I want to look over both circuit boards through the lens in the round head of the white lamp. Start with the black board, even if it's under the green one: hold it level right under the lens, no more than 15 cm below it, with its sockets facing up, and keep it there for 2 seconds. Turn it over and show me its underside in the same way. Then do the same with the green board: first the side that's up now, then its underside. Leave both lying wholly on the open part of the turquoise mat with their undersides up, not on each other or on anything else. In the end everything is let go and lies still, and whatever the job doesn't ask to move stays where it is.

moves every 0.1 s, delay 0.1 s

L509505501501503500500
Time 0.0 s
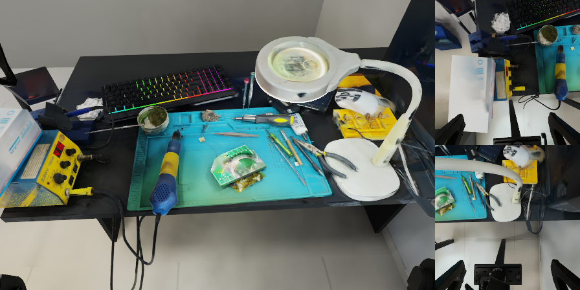C548 R591564322499588548600498506093 L416567335499589546600499502093

L517511503501505501500
L536521505502511501500
L548525507505515502500
L558528509508517503500
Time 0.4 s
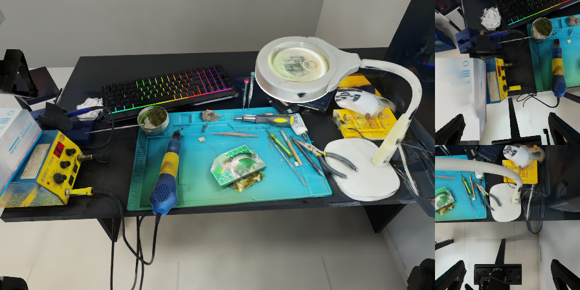C548 R591564322499588548600498506093 L424574336504590543600499493093

L560529513510517503500
L561529517512517502500
L561529520513516501500
L562529521513517500500
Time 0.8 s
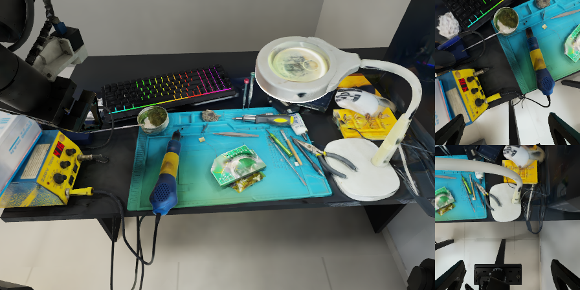C548 R591564322499588548600498506093 L446588336513589543595502467093

L564528523513517499500
L565530525513517499500
L567533525512517499500
L568532523512518498500
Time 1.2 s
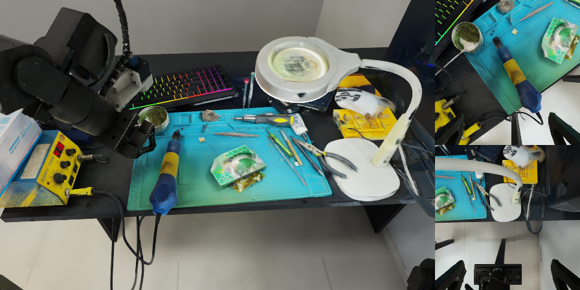C548 R591564322499588548600498506093 L466601339522587545585506447093

L570530524513519498500
L571530524513520497500
L572531523513521497500
L570530521512521497500
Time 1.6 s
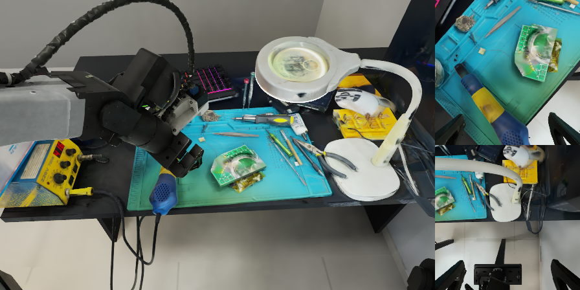C548 R591564322499588548600498506093 L487615343531584544572510431093

L569528519512521496500
L559516518511518495500
L551504518511515494500
L535490516509509493500
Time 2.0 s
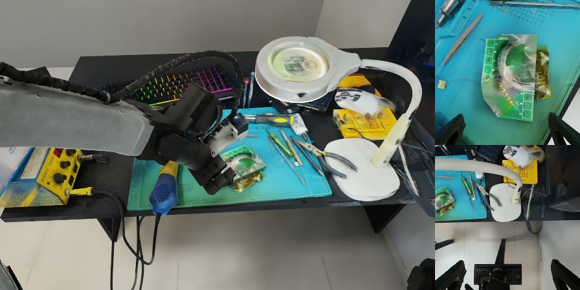C548 R591564322499588548600498506093 L504630346538583541557514419093

L523486513507506494500
L515487509505503496500
L511490506504502497500
L509492505503502498500
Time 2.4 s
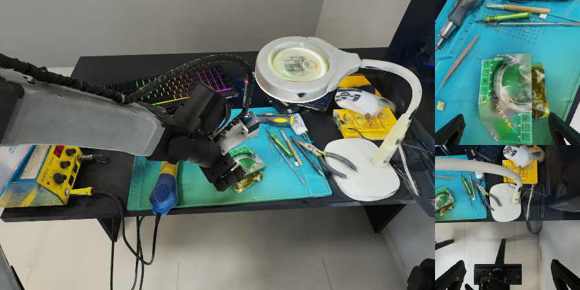C548 R591564322499588548600498506093 L509629349543579543553516417093

L509493505502502498500
L507494504502502498500
L505496502
hold
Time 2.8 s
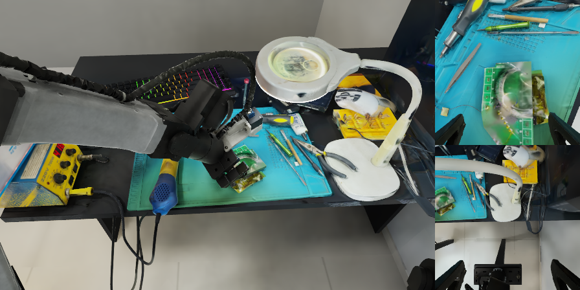C548 R591564322499588548600498506093 L511627350545578545552518417093

hold
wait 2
L499504502498500500500
L497507505496500501500
L497510507495501501500
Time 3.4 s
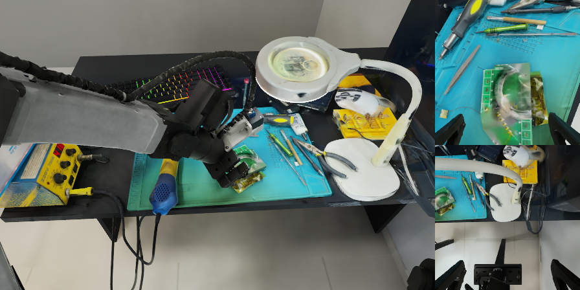C548 R591564322499588548600498506093 L512627350546577544551517416093

L495511507494501502500
L493515505494500503500
L492520502494500504500
L493522499494500504500
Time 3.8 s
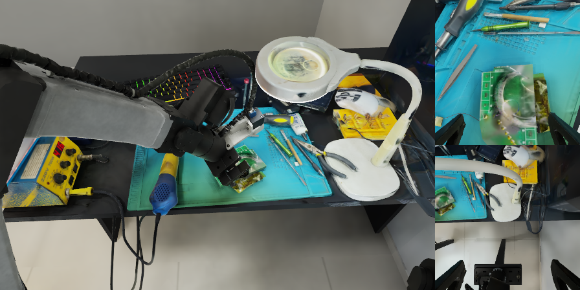C548 R591564322499588548600498506093 L512630352546579540550514415093

L493521499495499504500
L494516500496499504500
L494512501497499503500
L495507502497498502500
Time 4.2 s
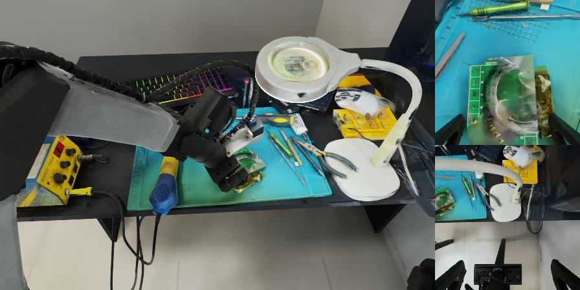C548 R591564322499588548600498506093 L512636351544582536549512414093

L494505501498498502500
L494503502
L494503501
L494503501
L494503501
L494502501
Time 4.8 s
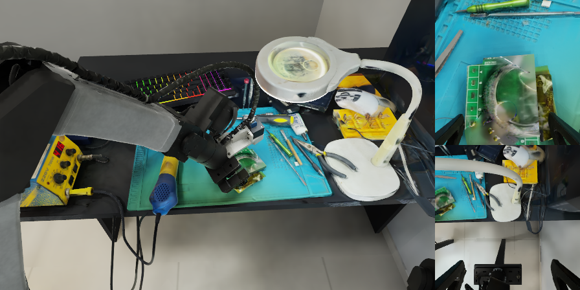C548 R591564322499588548600498506093 L512637351543583536549512414093

L495502501
L497502501
hold
hold
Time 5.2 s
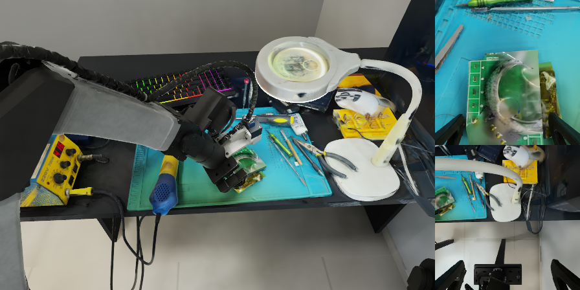C548 R591564322499588548600498506093 L511638351542584535550511414093

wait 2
L500500500500500500494
L500500500500500500494
L500500500500500500488
L500500500500500500488
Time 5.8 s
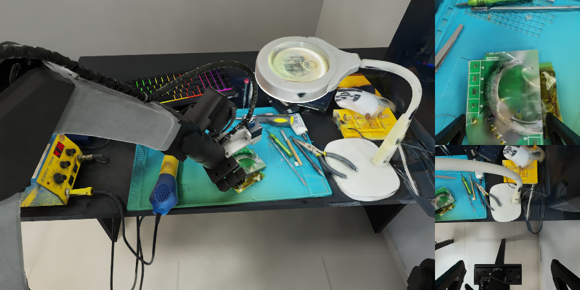C548 R591564322499588548600498506093 L511638351542584535550511414086

L500500500500500500488
L500500500500500500488
L500500500500500500488
L500500500500500500494
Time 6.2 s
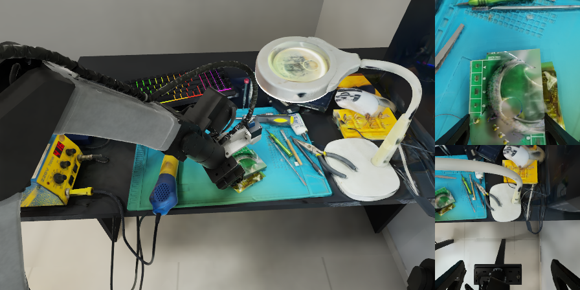C548 R591564322499588548600498506093 L510638351542584535550511414077

L500500500500500500494
L500494500501500499494
L500488500502500498504
L500481500503500497500
L500474500504500496500
L500463500506500494500
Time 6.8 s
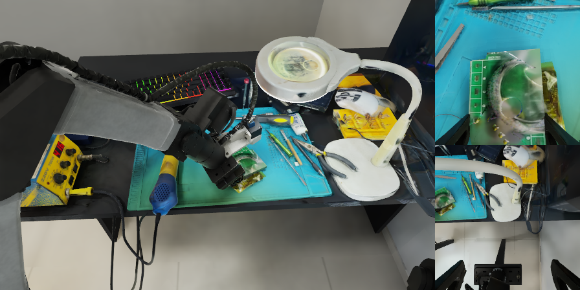C548 R591564322499588548600498506093 L510638351542584535550511414077

L501453501508500492500
L501460501507500493500
L499474499505500495500
L497488497502500498500
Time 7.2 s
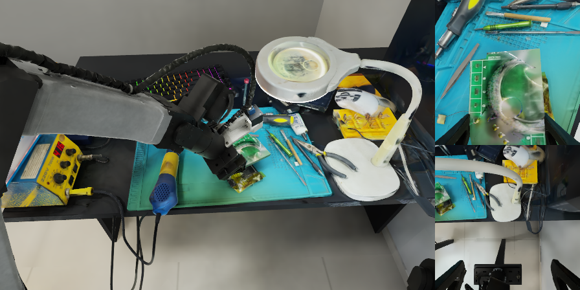C548 R591564322499588548600498506093 L511628352546579540551514415077

L497493497
L497492497
L497492497
L498492498
L499491500
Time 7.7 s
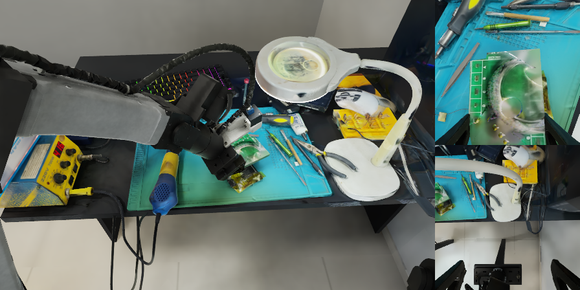C548 R591564322499588548600498506093 L511628352546580540551514415077

L501493501
L500498500
hold
hold
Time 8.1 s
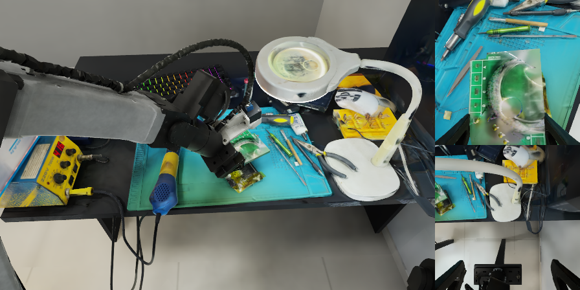C548 R591564322499588548600498506093 L511626352547578541551514415077

hold
L502499501
L501499501
L498499497499493499500
L495499493498485498500
L489500486495469497500
